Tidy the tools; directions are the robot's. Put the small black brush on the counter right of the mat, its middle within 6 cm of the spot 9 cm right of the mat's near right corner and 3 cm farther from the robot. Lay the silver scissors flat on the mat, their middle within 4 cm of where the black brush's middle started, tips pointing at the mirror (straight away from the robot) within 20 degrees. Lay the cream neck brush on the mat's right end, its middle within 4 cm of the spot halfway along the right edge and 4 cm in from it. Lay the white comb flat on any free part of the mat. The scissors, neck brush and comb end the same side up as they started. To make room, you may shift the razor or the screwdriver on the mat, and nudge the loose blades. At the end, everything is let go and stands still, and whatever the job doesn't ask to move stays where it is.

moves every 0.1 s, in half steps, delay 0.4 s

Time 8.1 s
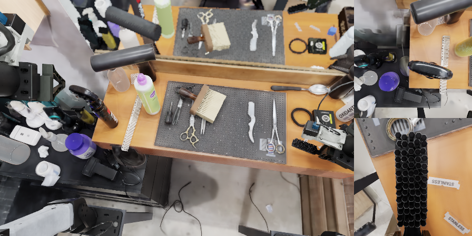C567 R595666287477597504539505592020 L421600315504587549599501489093

R503536502503492502490
R505526507503496502490
R504514508
R503508505
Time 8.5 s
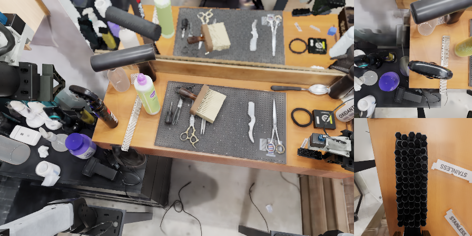C567 R599673287476597504524503597020 L421600315504587549599501489093

R503504505
R505502507
R504502508
R504502508
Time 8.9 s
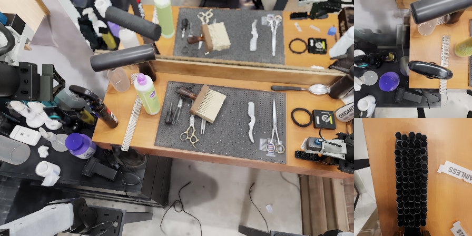C567 R599676287476597504523502597020 L421600315504587549599501489093

R504500508
R504498508
R504496508
R504496508
R503496510
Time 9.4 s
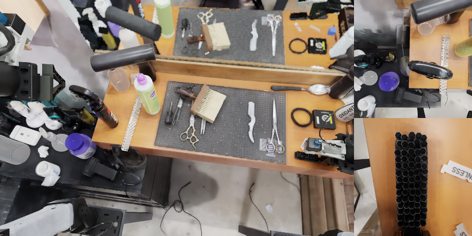C567 R599677286475597503523503597020 L421600315504587549599501489093

R504496508
R502496507
R501496506
R500498503
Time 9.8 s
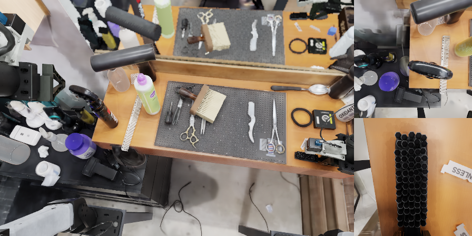C567 R599677287474597503523503597020 L421600315504587549599501489093

hold
hold
hold
R500498500500500500519
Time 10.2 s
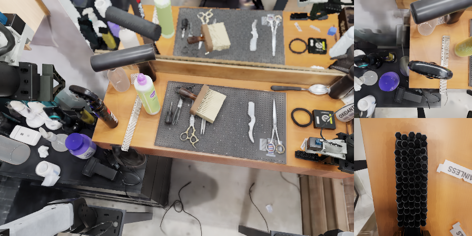C567 R599677287474597504523502597020 L421600315504587549599501489093

R500498500500500500519
R500498500500500500514
hold
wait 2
R502494504504500498500
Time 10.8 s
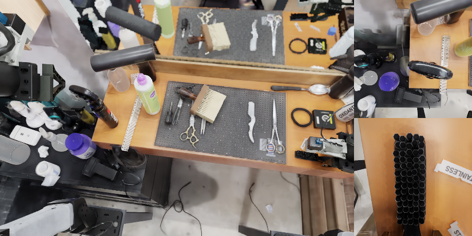C567 R600677288474597504523502597038 L421600315504587549599501489093

R503488505505500497500
R507472513512500494500
R514456524519500489500
R514436524519500489500
R511426519515500491500
R499430514509508495500
R490436513505514497500
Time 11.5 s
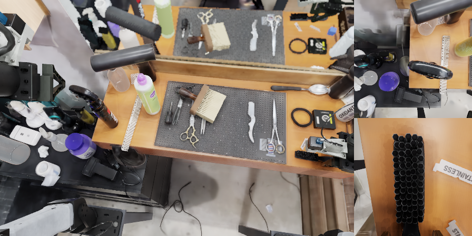C567 R600675289476597507523498597038 L421600315504587549599501489093

R472456513500534500500
R456472516496548502500
R442486525493570505500
R437494531492588507500
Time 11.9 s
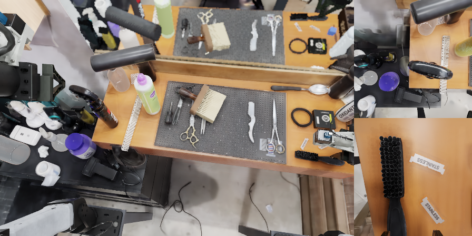C567 R602664292480597514525491596038 L421600315504587549599501489093

R434496542492604507500
R434498542491612508500
R435502540491618508500
R439502541491622508500
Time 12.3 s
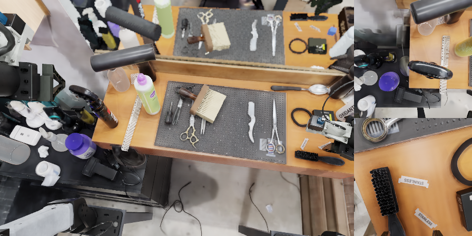C567 R594660297481596518544491590038 L421600315504587549599501489093

R445504540492620507500
R451506545493618505500
R462506541498604503500
R471504536500592500500
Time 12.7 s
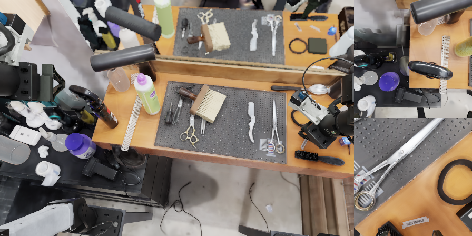C567 R579659306488596525584496555038 L421600315504587548599501489093

R485506522500572497500
R493508512498556496500
R502508504498536496500
R506506502499522494500
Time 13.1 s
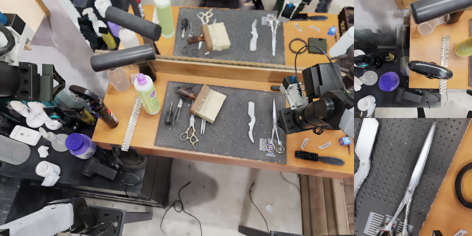C567 R570660312495597526599501515038 L421600315504587548599501489093

R507502501501512493500
R507502501499508492500
R507502501499504492500
R507502501499504492500
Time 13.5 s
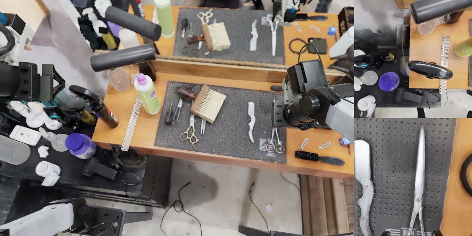C567 R567661314499597525599503490038 L421600315504587548599501489093

R506502499499502494500
R506502499
hold
hold
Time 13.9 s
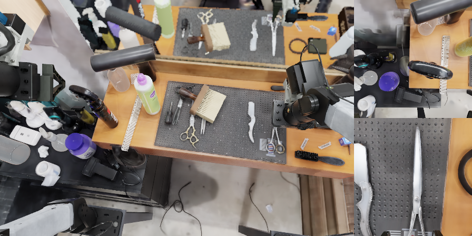C567 R568661314502597525599502486038 L421600315504587548599501489093

hold
hold
hold
R501518496
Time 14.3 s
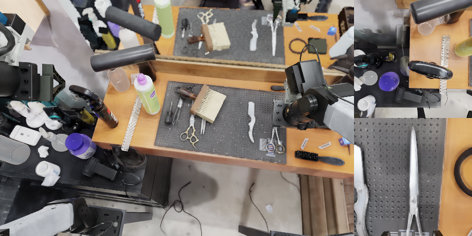C567 R568661314503597525599500486038 L421600315504587548599501489093

R502536491
R503558487
R504578473491500498500
R505578471488500498500
R504570475491500498500
R503554480
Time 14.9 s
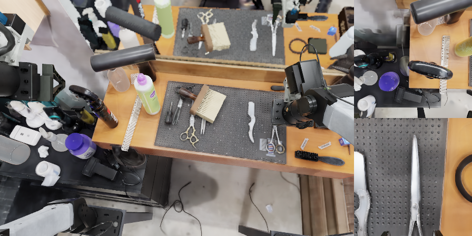C567 R568662316503596529599501486038 L421600315504587548599501489093

R504544482
R502532481
R502524481
R503518480
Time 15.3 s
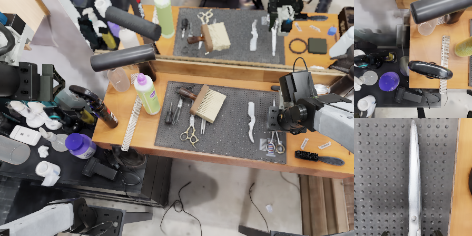C567 R568672315504596527599500486038 L421600315504587548599501489093

R503518480
R502518481
R502512484
R501506493
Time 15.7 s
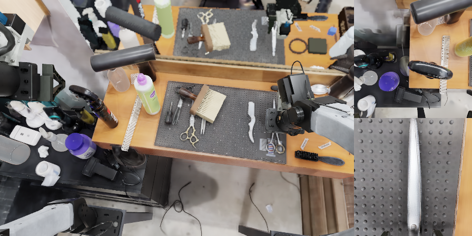C567 R568675315504596526599500486038 L421600315504587548599501489093

R501506493
R501506493
R501506493
R501506493
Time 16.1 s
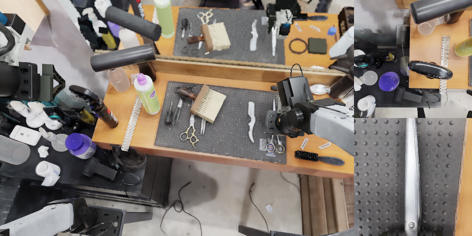C567 R569676314504597525599500486038 L421600315504587548599501489093

R501506493
R501506493
R501506493
R501506493
R501506493
R501506493500500500468
R501506493500500500468
R506508489498500499485
R506508489497500500494
R504508488496500499494
R504508488496500499494
R503508490
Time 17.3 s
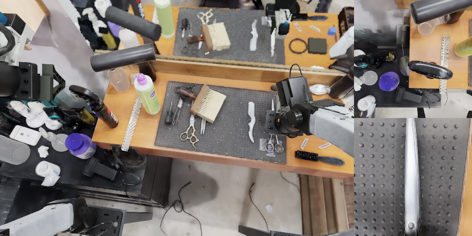C567 R568676314503596527599500487013 L421600315504587548599501489093

R503508490
R502500491498500499490
R502494494500500500490
R502476504507500501490
R502458514513500503490
R499438514513500503490
R498418519516500502490
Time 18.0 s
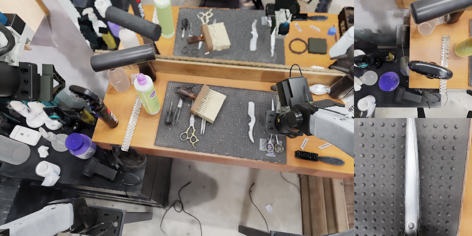C567 R568676314503596527599501487013 L421600315504587548599501489093

R479410529516500502490
R458408543516500502490
R421414557513500503490
R392420562510500503490
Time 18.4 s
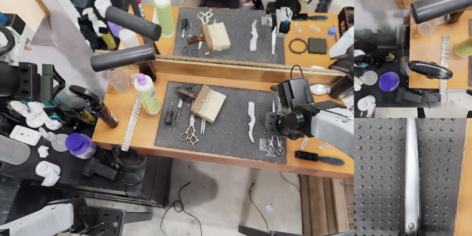C567 R568675312504597526599500487013 L421600315504587548599501489093

R373446563509502505490
R366470557506506505490
R380482548506510505490
R394484546509510505490
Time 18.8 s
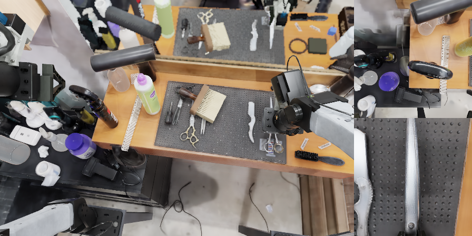C567 R559665314504597525599498490013 L421600315504587548599501489093

R425484537509510505490
R445486530508510503490
R467482525508508503490
R479476527509506505490
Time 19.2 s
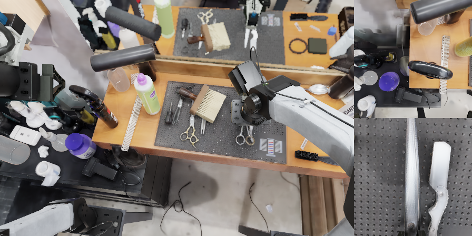C567 R539666318504597522600498491013 L421600315504587548599501489093

R484470526509504505490
R484468526509502505490
R484470526511502506490
R484470526511500506490
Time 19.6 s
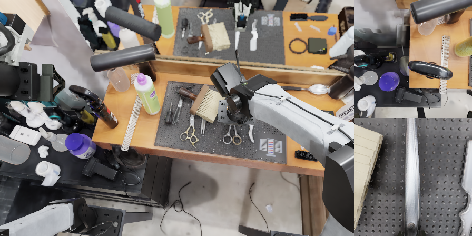C567 R534668319506598521599497487013 L421600315504587548599501489093

R487476520508500503490
R490482515506500502490
R495490506
hold
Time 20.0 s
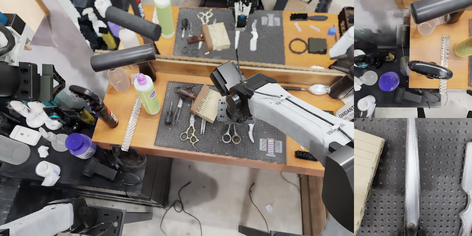C567 R534667320505597522599497487013 L421600315504587548599501489093

hold
hold
hold
hold
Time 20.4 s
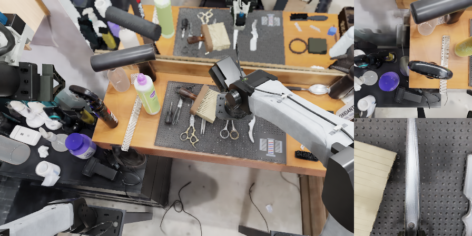C567 R532664322504597525599499486013 L421600315504587548599501489093

R500520497
R500540497
R502558494
R509578482492500497490
R512572482491500495490
R510558485492500497490
R508538486
R508526486
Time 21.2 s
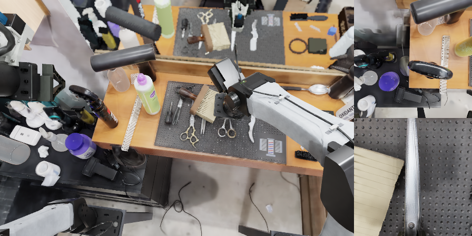C567 R531669324503596528599501487013 L421600315504587548599501489093

R510524485494500498490
R510522485
R510522485
R510522485
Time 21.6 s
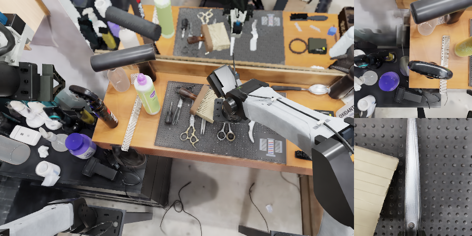C567 R531673324503596527599501487013 L421600315504587548599501489093

R507518488
R504512495
R502506497
hold
hold
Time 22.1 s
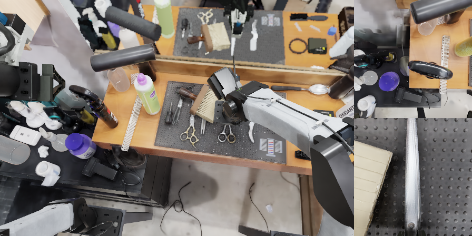C567 R532675323504596526599500487013 L421600315504587548599501489093

R501502498500500500514
R500502497500500500514
R498500499500500500511
hold
hold
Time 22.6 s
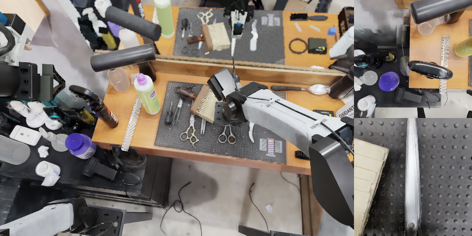C567 R532676322504597526599499487014 L421600315504587548599501489093

hold
R499492502
R498486503503500502500
R493470512508500506500
R488452518511500509500
R488434518514500508500
R487414520514500508500
R487390520514498508500
R482376526514496508500
R471386533515484507500
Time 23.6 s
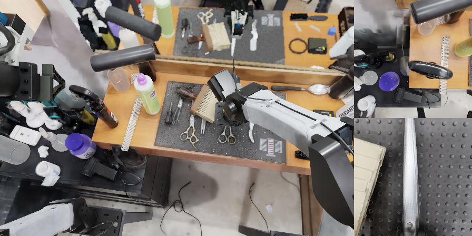C567 R532676322505597525599499487025 L421600315504587548599501489093

R463404537516474505500
R449428539516456502500
R438444540514442501500
R420460546513424503500
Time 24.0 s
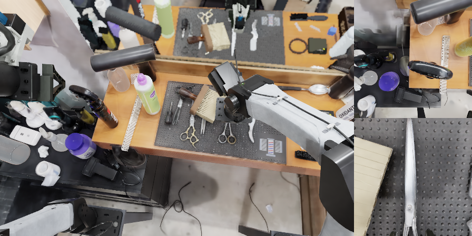C567 R532665323504596526599499487025 L421600315504587548599501489093

R410478549510410500500
R402488552510400500500
R396484553510394503500
R399480547511396506500
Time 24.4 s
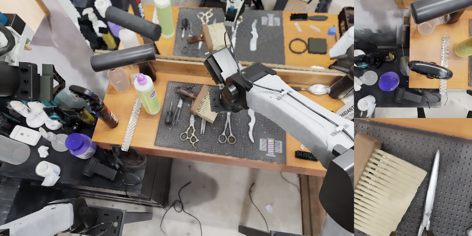C567 R524657329496594533599501510025 L421600315504587548599501489093

R404480541511400506500
R417480531509412507500
R426482525508424509500
R444486516507440508500
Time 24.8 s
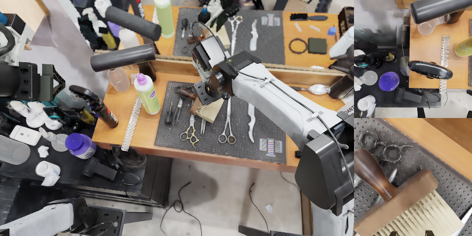C567 R513658338483594531587500549025 L421600315504587548599501489093

R457490509504454508500
R472488503503470505500
R480486502503480505500
R486484502503488505500
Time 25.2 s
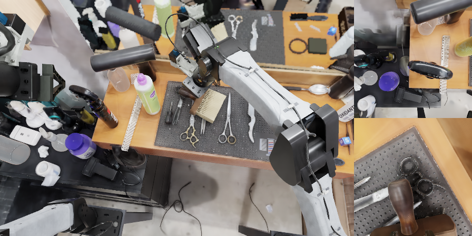C567 R502658343471593523561500579025 L421600315504587548599501489093

R487484500503492505500
R487486500501494506500
R490486500501494506500
R490486500502496504500
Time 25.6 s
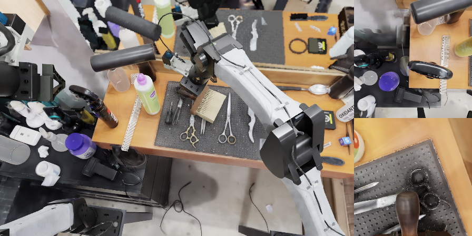C567 R499659344468593519550500587025 L421600315504587548599501489093

R493494499
R497494500
R497496500
hold
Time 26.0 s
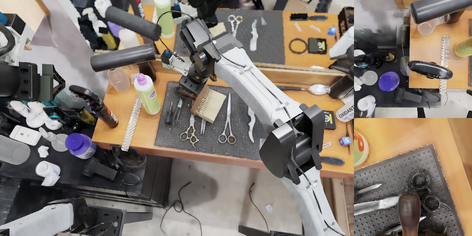C567 R498658344466592518548500588025 L421600315504587548599501489093

hold
R500514497500500500525
R501530496500500500525
R503554490498500499512
